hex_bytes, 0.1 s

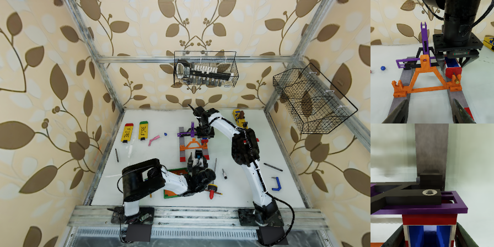R 104 810 554, 0 99 13, 100 -1 4, 53. L 45 743 397, 1 19 98, 100 3 -1, 50. Camera 871, -2 77 64, 100 2 0

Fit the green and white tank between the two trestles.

7FD80777E8008008007327F777281F7E874F83B6D4
